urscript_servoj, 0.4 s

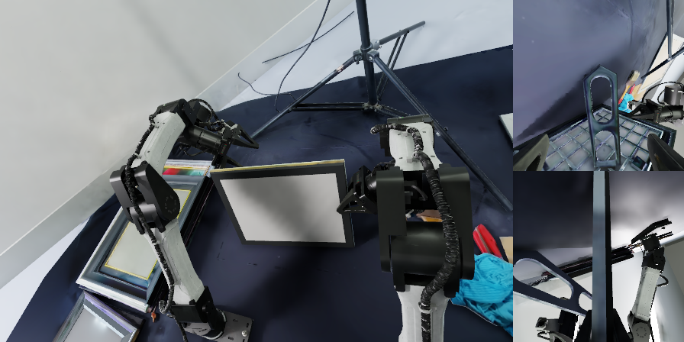R joints 4 117 86 -84 -55 84, 300 -73 132, -29 80 -52, -93 -13 33, 15. L joints 11 126 118 -90 45 -6, 415 191 173, 4 -71 -70, 33 -65 68, 93. Camera 2 -207 746, 48 47 -74, 25 -88 -39
servoj([0.0680, 2.0453, 1.5071, -1.4642, -0.9550, 1.4591]) # right
rq_move(214) # right
servoj([0.1949, 2.1996, 2.0558, -1.5693, 0.7869, -0.0980]) # left
rq_move(3) # left

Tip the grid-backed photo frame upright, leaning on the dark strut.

servoj([0.0951, 2.0096, 1.4831, -1.4032, -0.9225, 1.5334]) # right
rq_move(255) # right
rq_move(0) # left
